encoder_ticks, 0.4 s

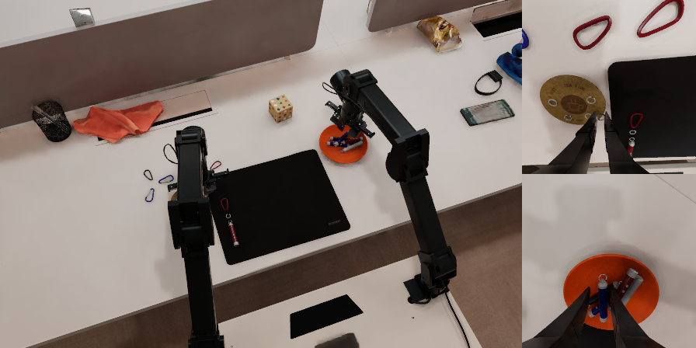R joints 4 145 140 -79 5 68, 505 -280 37, 8 -8 -99, -90 -44 -3, 25. L joints -11 136 122 -77 -1 -10, 440 202 32, -5 1 -100, -5 -100 -1, 12. Camera -238 265 1246, 49 -17 -86, -33 -94 0
2098,3700,3640,1144,2109,2821,25,1924,3594,3433,1172,2042,1934,12

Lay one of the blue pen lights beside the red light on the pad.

2097,3702,3644,1141,2107,2814,0,1760,3475,3221,1281,2035,1765,0
